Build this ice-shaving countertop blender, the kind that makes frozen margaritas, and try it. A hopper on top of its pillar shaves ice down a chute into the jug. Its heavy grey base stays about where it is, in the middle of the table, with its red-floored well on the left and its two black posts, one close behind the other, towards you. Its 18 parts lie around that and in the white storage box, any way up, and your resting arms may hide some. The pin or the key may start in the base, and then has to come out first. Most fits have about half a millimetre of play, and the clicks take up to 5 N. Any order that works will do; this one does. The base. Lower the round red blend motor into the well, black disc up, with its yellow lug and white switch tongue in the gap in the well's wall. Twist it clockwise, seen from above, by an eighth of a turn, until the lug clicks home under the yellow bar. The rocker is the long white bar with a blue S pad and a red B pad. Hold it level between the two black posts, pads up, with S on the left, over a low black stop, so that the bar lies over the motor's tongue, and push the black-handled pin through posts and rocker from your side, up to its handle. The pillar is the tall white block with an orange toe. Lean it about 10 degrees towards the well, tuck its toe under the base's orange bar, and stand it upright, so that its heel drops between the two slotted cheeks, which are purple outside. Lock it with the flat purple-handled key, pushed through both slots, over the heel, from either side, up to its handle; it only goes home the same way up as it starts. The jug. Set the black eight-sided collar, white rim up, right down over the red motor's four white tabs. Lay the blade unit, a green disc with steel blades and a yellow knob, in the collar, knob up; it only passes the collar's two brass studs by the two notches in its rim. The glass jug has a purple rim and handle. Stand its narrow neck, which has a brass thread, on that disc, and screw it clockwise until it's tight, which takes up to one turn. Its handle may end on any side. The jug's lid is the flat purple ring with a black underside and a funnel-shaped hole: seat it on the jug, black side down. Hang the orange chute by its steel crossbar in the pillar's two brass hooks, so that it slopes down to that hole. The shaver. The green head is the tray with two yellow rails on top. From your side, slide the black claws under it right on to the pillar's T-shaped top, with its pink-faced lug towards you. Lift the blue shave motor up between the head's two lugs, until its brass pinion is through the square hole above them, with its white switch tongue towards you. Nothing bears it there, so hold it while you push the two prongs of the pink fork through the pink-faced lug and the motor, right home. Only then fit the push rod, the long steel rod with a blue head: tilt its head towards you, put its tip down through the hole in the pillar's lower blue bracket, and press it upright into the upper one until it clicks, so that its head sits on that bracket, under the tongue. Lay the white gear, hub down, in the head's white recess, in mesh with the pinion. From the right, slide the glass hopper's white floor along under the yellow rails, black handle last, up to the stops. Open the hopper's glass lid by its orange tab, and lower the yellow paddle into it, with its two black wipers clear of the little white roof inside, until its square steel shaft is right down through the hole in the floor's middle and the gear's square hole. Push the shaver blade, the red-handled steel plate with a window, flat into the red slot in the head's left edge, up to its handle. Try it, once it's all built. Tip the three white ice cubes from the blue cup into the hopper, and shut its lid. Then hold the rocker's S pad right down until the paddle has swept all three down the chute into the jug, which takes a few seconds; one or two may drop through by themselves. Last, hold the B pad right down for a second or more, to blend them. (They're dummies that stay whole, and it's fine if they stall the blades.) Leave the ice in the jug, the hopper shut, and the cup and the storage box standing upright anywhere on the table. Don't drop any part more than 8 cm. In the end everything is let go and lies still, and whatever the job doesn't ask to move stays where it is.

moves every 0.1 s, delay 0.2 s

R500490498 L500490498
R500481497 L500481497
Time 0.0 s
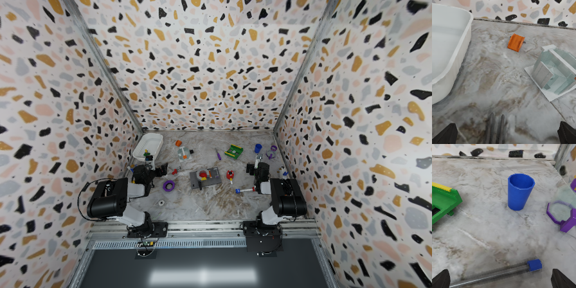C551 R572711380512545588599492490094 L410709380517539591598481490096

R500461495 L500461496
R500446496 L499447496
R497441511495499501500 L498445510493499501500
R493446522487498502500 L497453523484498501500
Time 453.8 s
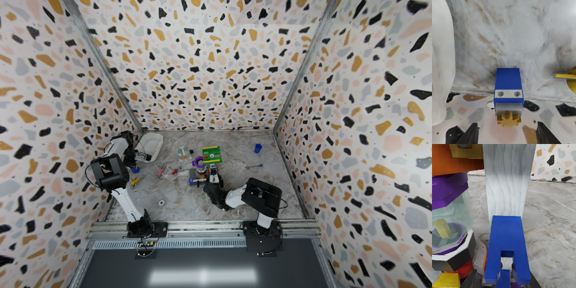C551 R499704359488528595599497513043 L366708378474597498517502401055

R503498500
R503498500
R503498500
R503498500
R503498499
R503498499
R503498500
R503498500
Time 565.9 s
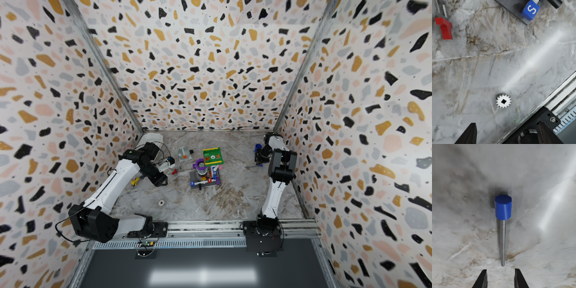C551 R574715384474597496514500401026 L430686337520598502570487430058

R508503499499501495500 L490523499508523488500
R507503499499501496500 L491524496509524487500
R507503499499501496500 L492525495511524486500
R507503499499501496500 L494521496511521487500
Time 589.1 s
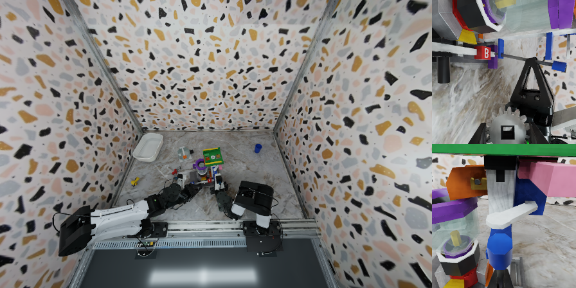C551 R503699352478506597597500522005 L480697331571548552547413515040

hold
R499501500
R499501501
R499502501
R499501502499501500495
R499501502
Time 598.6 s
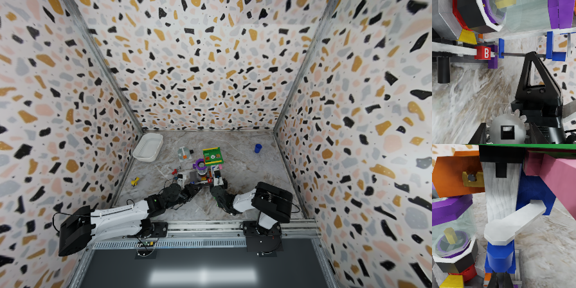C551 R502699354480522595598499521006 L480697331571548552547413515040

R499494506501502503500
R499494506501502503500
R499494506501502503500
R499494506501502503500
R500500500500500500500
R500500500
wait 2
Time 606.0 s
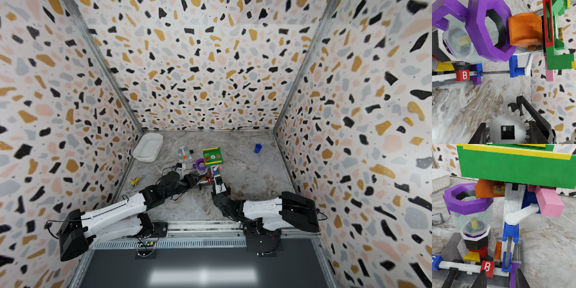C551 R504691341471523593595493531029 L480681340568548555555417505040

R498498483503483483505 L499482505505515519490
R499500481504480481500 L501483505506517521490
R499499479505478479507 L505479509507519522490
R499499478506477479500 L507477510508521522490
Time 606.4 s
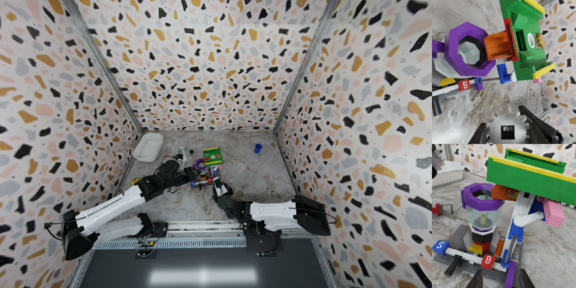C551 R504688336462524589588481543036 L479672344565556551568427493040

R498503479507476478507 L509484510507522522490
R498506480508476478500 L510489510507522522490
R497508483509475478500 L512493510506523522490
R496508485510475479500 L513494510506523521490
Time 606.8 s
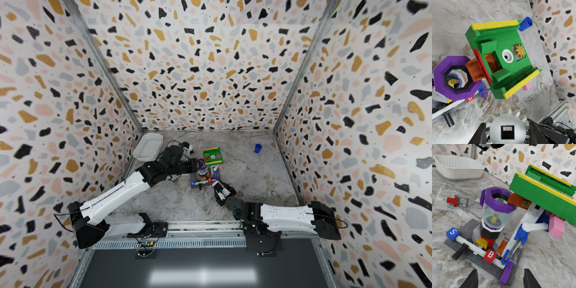C551 R505683331448524582575467557044 L482661350562563547577442475040

R495508489511475480500 L514496511506523520490
R493507491512475482500 L513499511506523519490
R492505494513474484500 L513502512506524519490
R491504495515474485500 L512504512506524519490
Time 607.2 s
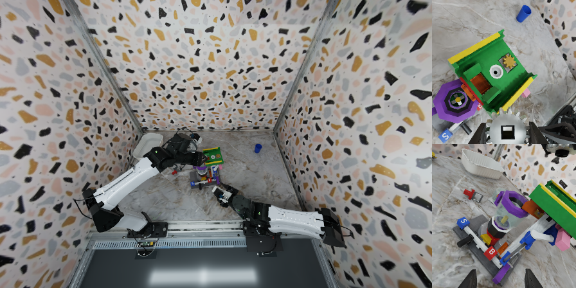C551 R506682329437526573556450566045 L487656356558570540580460455040

R491501496516473487500 L512507512505525518490
R490497496518472489500 L511509510504525517490
R491492497520473492500 L510512509504526517490
R491488496522473494500 L509514508503526516490
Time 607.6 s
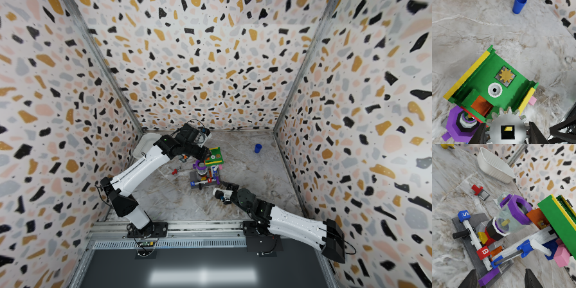C551 R507683331429527565537436567045 L493655363554577535574477436040

R493487495524473496500 L509517507503527516490
R496486495525474496500 L508519506502527515490
R498486494526475496500 L506522504501527515490
R500484493527476497500 L504524502500527514490
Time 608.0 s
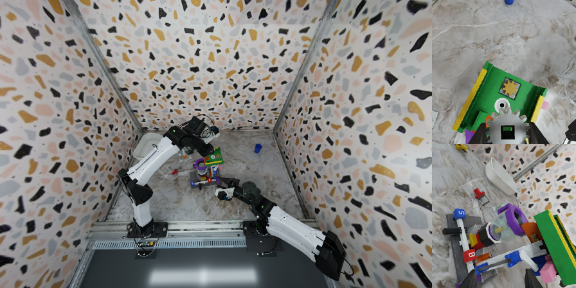C551 R508681335420522556520422559045 L497656368550582529559492420040

R502485491527477497500 L501528499499522511490
R504487490527478497500 L499532495498517509490
R500491487521481498500 L498525492497511506490
R502492487521482497500 L501513494498507502490
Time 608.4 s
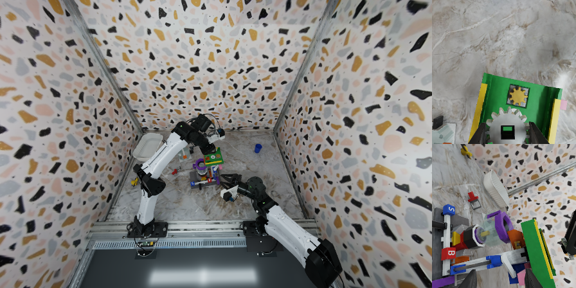C551 R511677337413514548509410543045 L499662372545587522541501409040

R504493487521484497500 L503500497500504498490
R506494490518487498500 L504498497500503498490
R505496489516487498500 L503498496499503498490
R504498489514488498500 L502496496499503498490
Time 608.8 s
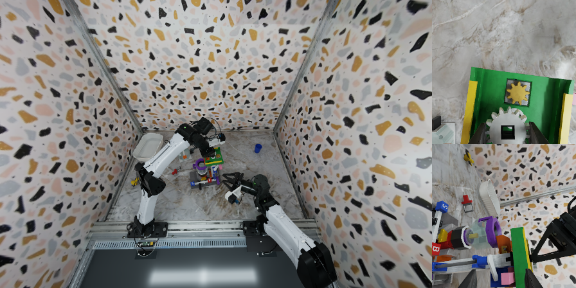C551 R513674337409508541503403525045 L498667371542589518536502407040

R505499490514489498500 L502496496499502498490
R503500490512490498500 L502496496499502498490
R504501490511491498500 L502496496499502498490
R505501491511491498500 L502496496499502498490
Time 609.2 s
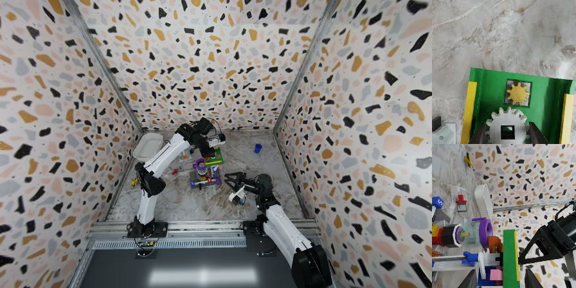C551 R516672336407504535500401512045 L498667371542589518536502407040

R505502492510492498500 L502496496499502498490
R502503492507493498500 L502496495499502498490
R500504492504494499500 L502496496499502498490
R499504493502495499500 L501497497
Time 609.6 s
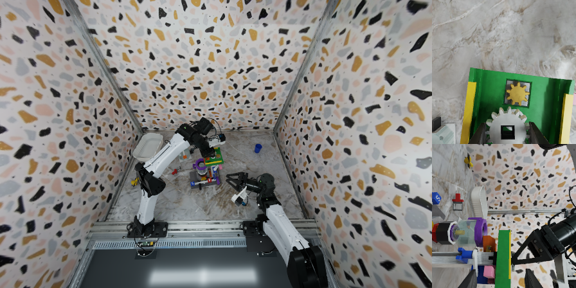C551 R517671335405502532498400502045 L498667371542589517535502406040

R500504495501496499500 L501497497
R500504496500497499500 L501497497
R500504497 L500497498
R500504497 L500497498
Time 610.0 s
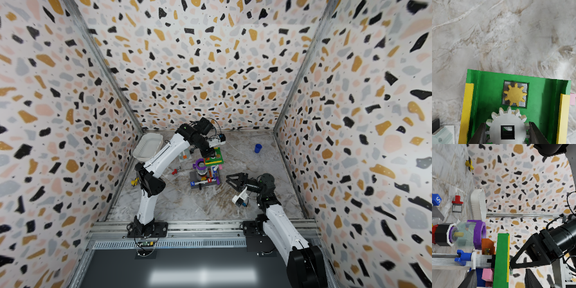C551 R517671334404502529498400499045 L499667371543589517534501406040

R500504497 L500497498
R500504497 L500497498
R500504497 L500497498
R500504497 L500497498
R500504497 L500497498
R500504497 L500497498
R500503498 L500497498
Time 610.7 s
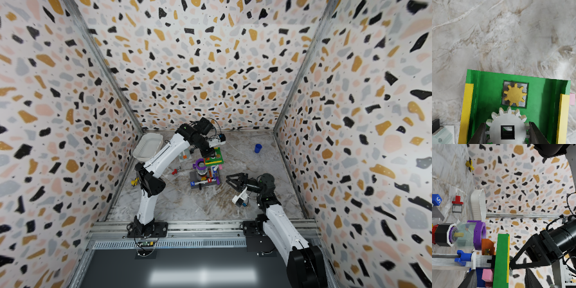C551 R517671334404502529497400499045 L499667371543589516534501406040

R500503499 L500497498
R500502500 L500497498
R500502500 L499497499
L499497499
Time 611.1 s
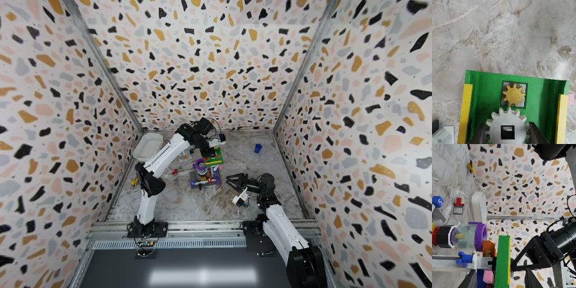C551 R517671333404503527497400499045 L499667370543589516534500406040

L500497499
L499497499
L499498499
L499498498
L499498499
L499498499
L499498498
L499502498
L499505497500501501490
L499505497
L500504498501502501490
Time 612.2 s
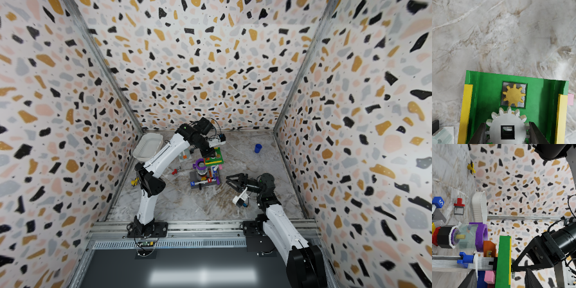C551 R517672333404503527497400500045 L499668370543589516534500406040

L501503498502503501490
L501502497502502501490
L500502497502502501490
L500501497502502501490
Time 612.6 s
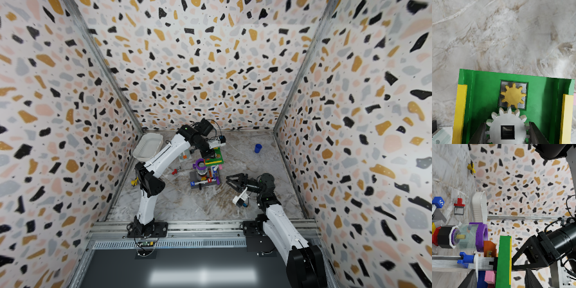C551 R517672333404503527497400500045 L499670370542590515532500405040

L500500498503501501490
hold
L500498499
hold
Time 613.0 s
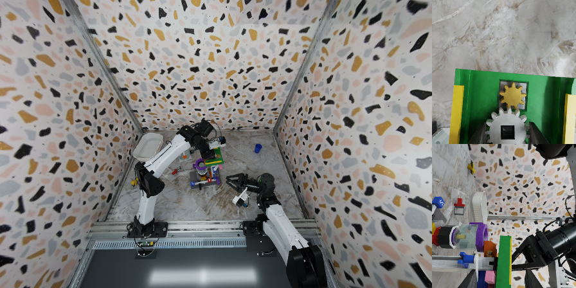C551 R517672333404503527497400500045 L499671370542590514531501405040

L500498499
L500499499
L500499499
L500499498
L500499498
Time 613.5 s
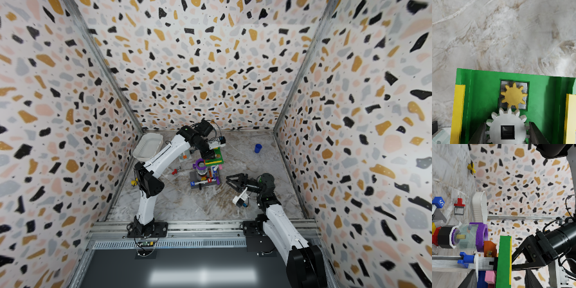C551 R517672333404503527497400500045 L498671370542590515532501405040

L500499497
L500499497
L500499497
L500499498
L501499498
L501499498
L501499498
L501499498
L501499498
L500499498
L500499498
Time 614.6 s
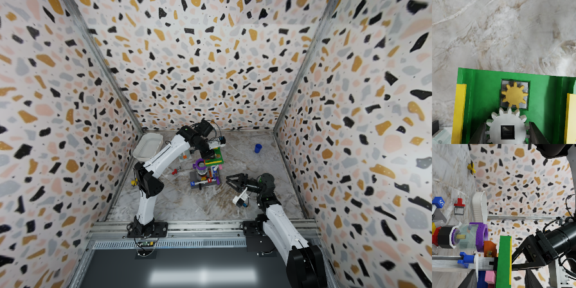C551 R517672333404503527497400500045 L498671370541590516532502405040

hold
hold
hold
hold
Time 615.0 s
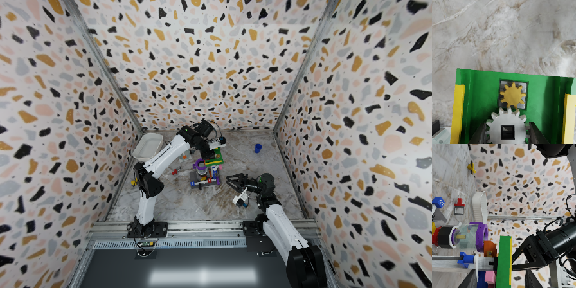C551 R517672333404503527497400500045 L499671370541590516531503405040

hold
hold
hold
hold
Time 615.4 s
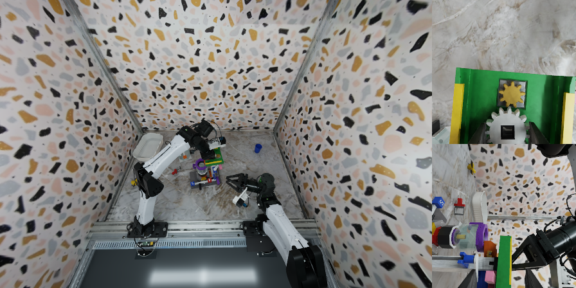C551 R517672333404503527497400500045 L498670370541590516531503405040

L501501499499501501490
L501501497
L501501498
L501501498
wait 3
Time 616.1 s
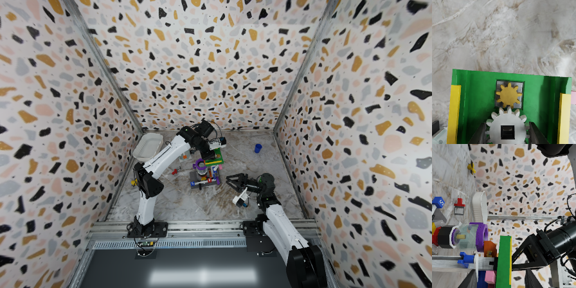C551 R517672333404503527497400500045 L499670369541590516531503405040

hold
hold
L500504500
L500505501
L500505501
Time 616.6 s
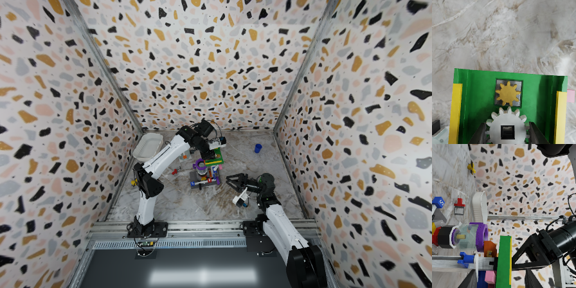C551 R517672333404503527497400500045 L499669369541590516531503405040

L501505501
L501506501
L501506502
L501506502
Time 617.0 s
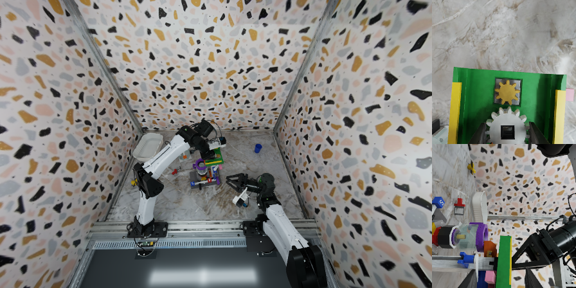C551 R517672333404503527497400500045 L499669369541590516530503405040

L501506502
L501506502
L501506502
L501506502
L501505501
L501505502
L501505502
L501505502
L501504501
L501503501
L501503501
L501503501
L501503501
L501503501
L500503501
L500502501
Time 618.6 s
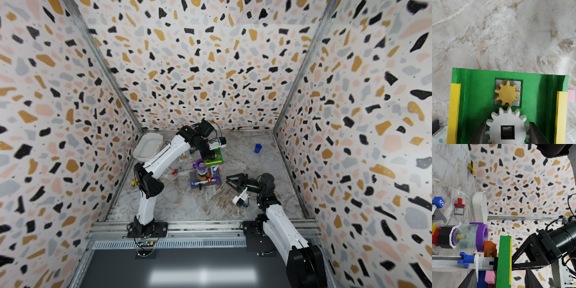C551 R517672333404503527497400500045 L499670369541590516530503405040

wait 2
L500502501
L500503502499501500490
L500503502
L500504501
L500503500
L500503500
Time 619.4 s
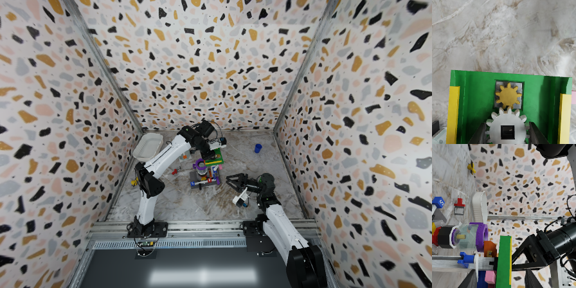C551 R517672333404503527497400500045 L499671369540590515530503405040

L499504500
L499504500
L499505500
L499504499
L500504499
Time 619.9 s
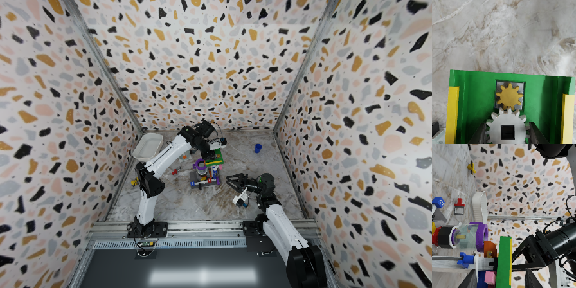C551 R517672333404503527497400500045 L499672369540590515529503404040

L499504500
L500500500
L500500500500500500490
hold
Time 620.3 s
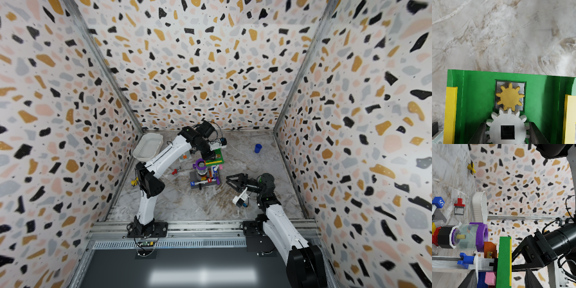C551 R517672333404503527497400500045 L499672369540590515529503404040

hold
hold
L500500500500500500514
L500500500500500500508
L500500500500500500506
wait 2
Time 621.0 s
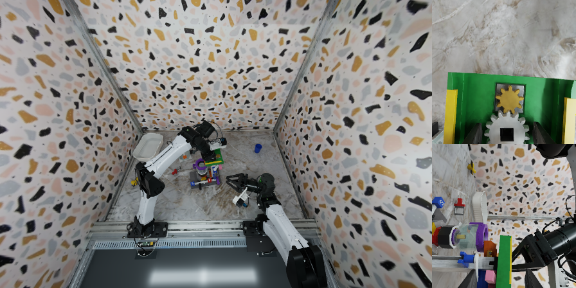C551 R517672333404503527497400500045 L499672369540590515529503404048

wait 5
L496493499
L493486498
L490480496
L487479495
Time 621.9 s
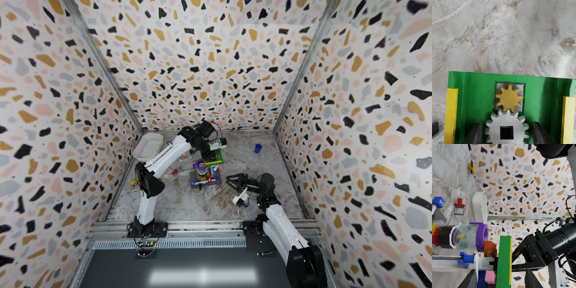C551 R517672333404503527497400500045 L499671369541590515529503404048

L482482489
L477485484497500502500
L470485479496499503507
L464476476498498501507
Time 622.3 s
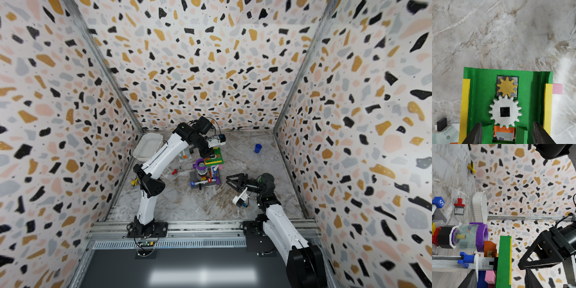C551 R517672333404503527497400500045 L497663368542589517528505404048

L460478490499494499513
L459487507500490499509
L462499520499488499505
L466509525498488500509
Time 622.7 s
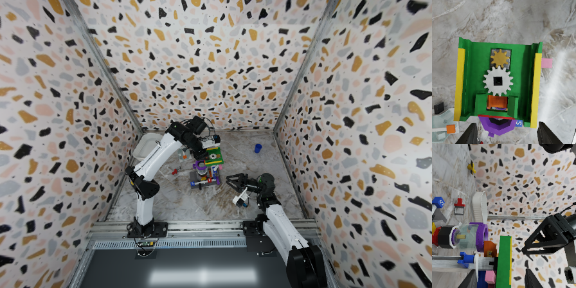C551 R517672333404503527497400500045 L488660364539591516531503405059

L468509526499488499509
L469507527500488499506
L467507527501487498510
L466508527501487498510
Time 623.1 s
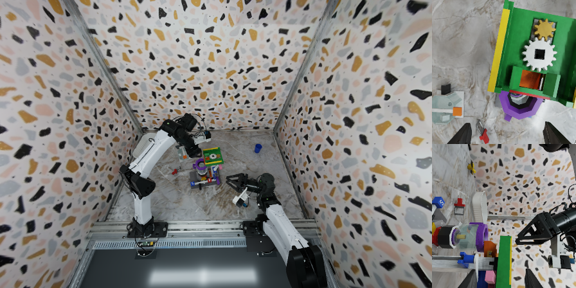C551 R517672333404503527497400500045 L477664372535592518543501410069

L466510525501486499505
L467508526502486498509
L468510525502485498509
L467511525502484499506
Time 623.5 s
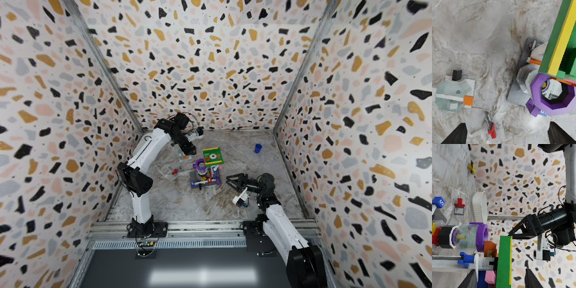C551 R517672333404503527497400500045 L467670381532593520554500416079

L469515525502483499510
L472518525502483499509
L474522525502483499505
L475525526502482499500
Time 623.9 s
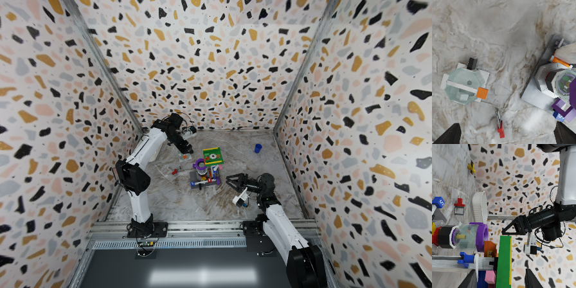C551 R517672333404503527497400500045 L457676388528593523566499424091

L476529526502481499500
L477532526501481500500
L478536525501481500500
L478539524501480500500
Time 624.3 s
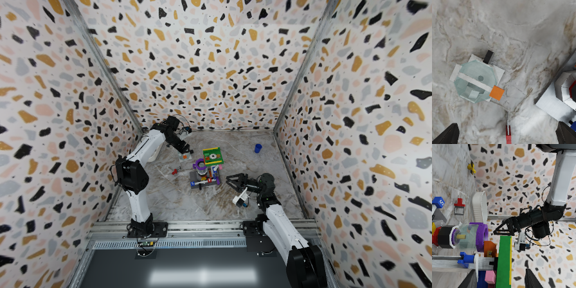C551 R517672333404503527497400500045 L450685395524593528576499436092

L477539521500480500500
L483526517501485499500
L487523516502488499500
L491522513502491499500
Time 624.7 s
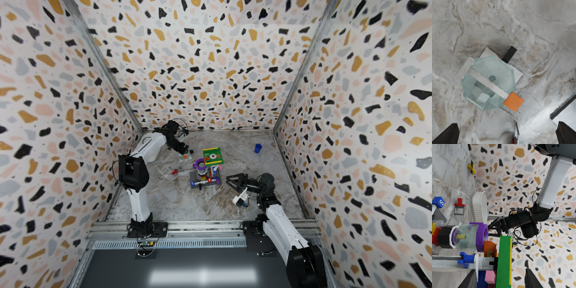C551 R517672333404503527497400500045 L445696400518594530586499449092

L492524511501492500500
L492525510500493500500
L492520508500493500500
L493516507500494500500
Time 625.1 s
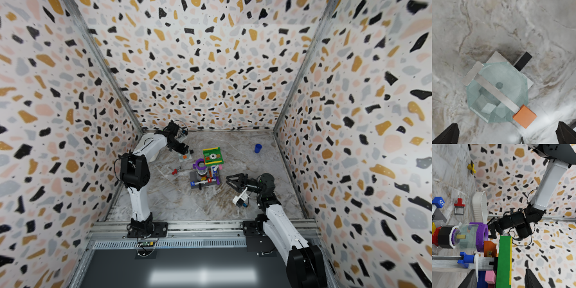C551 R517672333404503527497400500045 L444702403517593532589500454092

L494513506500495500500
L494514505500496500500
L495515504499497500500
L495515503499497500500
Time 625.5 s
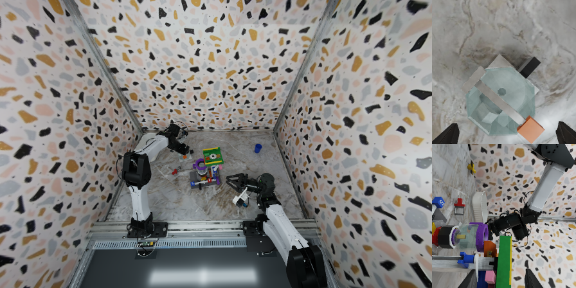C551 R517672333404503527497400500045 L444705405516593533590500456092

L495515503499497500500
L495512502499497500500
L494510501499497500500
L494508499499497500500
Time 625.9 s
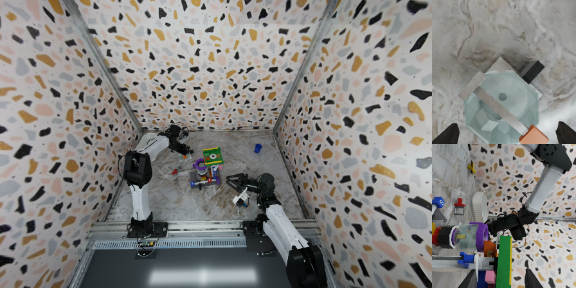C551 R517672333404503527497400500045 L444708406516593534590500456092

L494508499499497500500
L494508498498497500500
L494507499498497500500
L494506499499497500500
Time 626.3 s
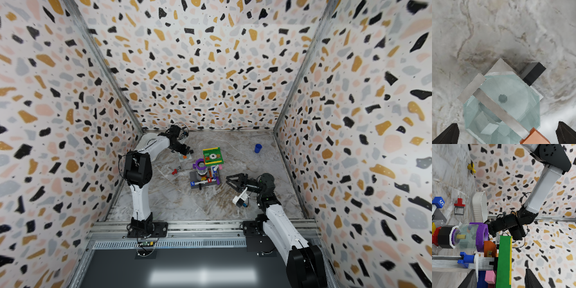C551 R517672333404503527497400500045 L444709407516593534590500456092

L494506499499497500500
L494506499499497500500
L494506499499497500500
L494506498498497500500
L494505499498497500500
L495503500
L497503499
